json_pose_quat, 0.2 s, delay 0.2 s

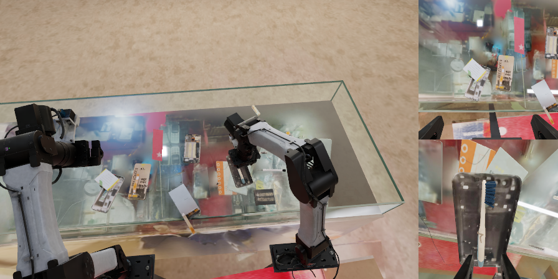R 329 -138 52, 0 0 -100, 24 -97 0, 30. L 267 346 310, 45 0 -89, 1 -100 1, 95. Camera -99 7 923, 54 -3 -84, -7 -100 -2
{"right": {"position": [0.329, -0.138, 0.052], "rotation": [0.002, -0.992, -0.123, 0.002], "gripper": 0.030}, "left": {"position": [0.267, 0.346, 0.310], "rotation": [0.004, 0.973, 0.007, 0.232], "gripper": 0.095}}

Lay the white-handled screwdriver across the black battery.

{"right": {"position": [0.329, -0.199, 0.076], "rotation": [0.000, -0.921, -0.390, -0.004], "gripper": 0.031}}
